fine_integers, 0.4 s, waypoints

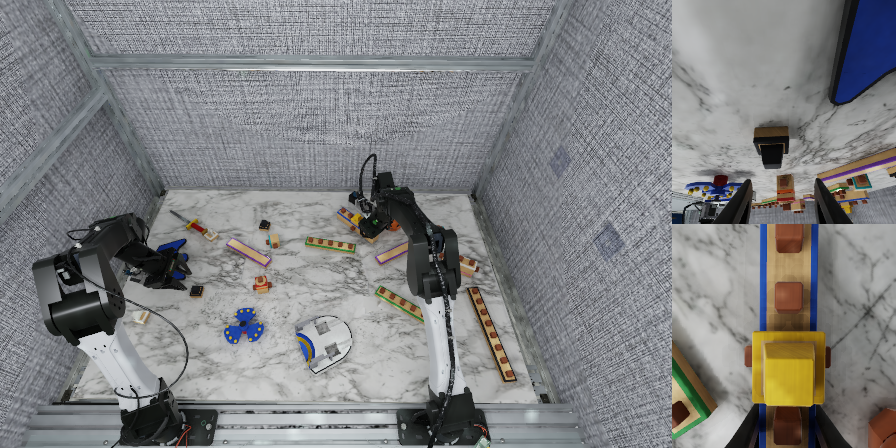R 544 -165 29, 29 29 -91, 71 -70 0, 31. L 342 352 60, 5 -45 -89, 100 -1 6, 44. Camera -128 -60 869, 64 -1 -77, 0 -100 1
54441,-16505,2870,-26959,-11343,-5790,3113,34207,35230,6004,19663,19195,-4014,4382

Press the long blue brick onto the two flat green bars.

49983,-18329,10074,-28690,-7893,-5262,0,34182,35202,5990,19663,19210,-4034,4426
